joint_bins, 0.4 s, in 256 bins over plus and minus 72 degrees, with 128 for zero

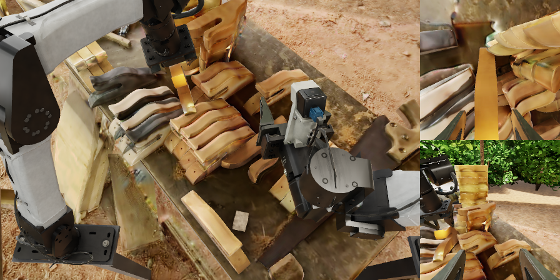R joints 84 104 60 43 73 0, 205 -8 240, 98 19 -1, 19 -98 2, 62. L joints -31 113 101 -63 -4 -49, 380 202 130, 25 -7 -97, 31 -94 15, 54. Camera -97 95 657, 47 3 -88, 4 -100 -2

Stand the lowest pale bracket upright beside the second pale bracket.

128 128 128 128 128 128 174 128 129 127 129 128 128 151
